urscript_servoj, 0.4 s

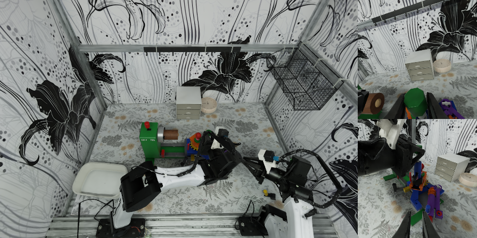R joints -25 36 25 -30 -75 -40, 203 -225 214, 60 78 -16, 79 -61 1, 18. L joints -69 113 82 8 -76 -8, 315 -77 252, 99 13 -5, 12 -96 -24, 27. Camera -125 60 884, 64 -1 -77, -1 -100 0
servoj([-0.4435, 0.6199, 0.4321, -0.5183, -1.3089, -0.6899]) # right
rq_move(206) # right
servoj([-1.2112, 1.9706, 1.4256, 0.1473, -1.3293, -0.1430]) # left
rq_move(183) # left

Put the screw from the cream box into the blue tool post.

rq_move(210) # right
servoj([-1.2149, 1.9900, 1.3973, 0.1922, -1.3334, -0.1487]) # left
rq_move(233) # left
